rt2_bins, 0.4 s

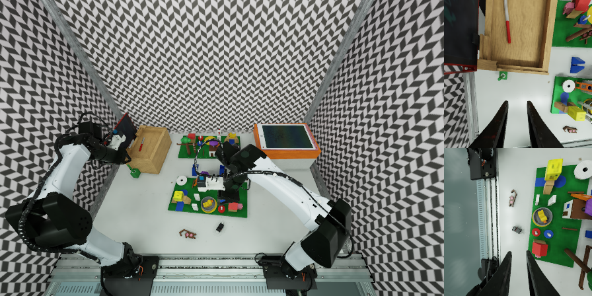R 188 -42 207, -19 40 -90, 98 0 -21, 21. L 383 389 196, 40 -9 -91, -3 -100 9, 28. Camera -47 -54 795, 64 1 -77, 0 -100 -1

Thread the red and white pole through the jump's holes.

0 128 128 128 128 128 128 196 172 128 130 136 127 132 176
